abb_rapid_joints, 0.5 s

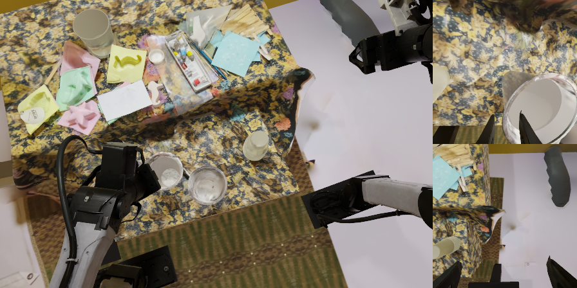R joints -14 78 100 -84 -6 -11, 278 -357 324, 48 0 -88, -2 -100 -1, 92. L joints -27 68 50 -54 4 -36, 218 186 129, 25 -20 -95, 12 -96 24, 25. Camera 68 59 848, 24 -9 -97, -33 -94 0
T_ROB_R: MoveAbsJ [-13.6,77.7,99.5,-84.1,-5.6,-10.7], vmax, fine, tool0;
T_ROB_R: g_MoveTo 91.8;
T_ROB_L: MoveAbsJ [-26.8,68.4,50.4,-53.8,4.2,-35.8], vmax, fine, tool0;
T_ROB_L: g_MoveTo 25.4;

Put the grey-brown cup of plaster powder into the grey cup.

T_ROB_L: MoveAbsJ [-27.2,68.8,50.3,-53.4,3.4,-36.5], vmax, fine, tool0;
T_ROB_L: g_MoveTo 6.1;
